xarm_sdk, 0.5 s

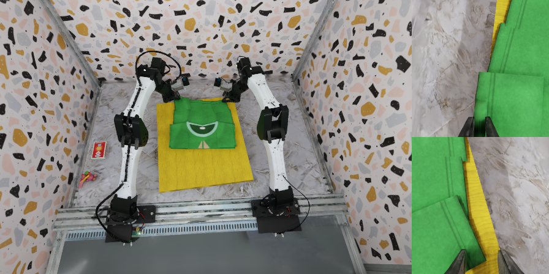R 530 -131 101, 18 53 -83, 98 -20 8, 33. L 534 102 116, 21 -49 -85, -97 -21 -12, 12. Camera -172 8 960, 49 -3 -87, -6 -100 1
right.set_servo_cartesian([529.9, -131.3, 100.9, 174.2, -33.4, 81.4])
right.set_gripper_position(292)
left.set_servo_cartesian([534.3, 102.3, 115.8, -172.1, -31.4, -81.7])
left.set_gripper_position(111)

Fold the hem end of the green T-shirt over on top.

right.set_servo_cartesian([521.6, -144.1, 131.6, 173.3, -31.2, 81.5])
right.set_gripper_position(298)
left.set_servo_cartesian([534.3, 102.4, 115.7, -172.0, -31.4, -81.6])
left.set_gripper_position(0)
